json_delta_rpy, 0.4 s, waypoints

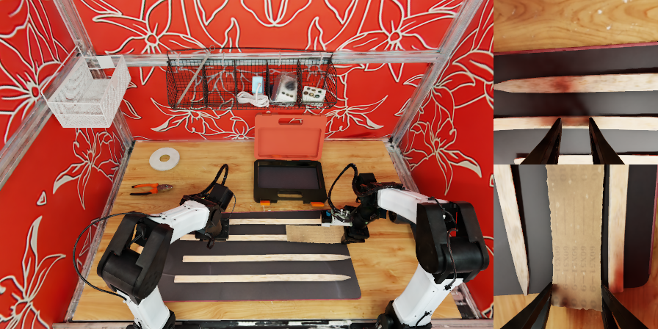R 296 -243 21, 0 27 -96, 100 -7 -2, 58. L 294 179 20, 20 0 -98, -2 -100 -1, 37. Camera -124 69 875, 65 0 -76, -1 -100 -1

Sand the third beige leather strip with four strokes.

{"right": {"position": {"x": -11.4, "y": -59.7, "z": -2.9}, "rotation": {"roll": -2.4, "pitch": 0.5, "yaw": 2.3}, "grip": 0.43}, "left": {"position": {"x": -5.7, "y": 2.3, "z": -10.9}, "rotation": {"roll": 0.4, "pitch": 0.8, "yaw": -0.1}}}
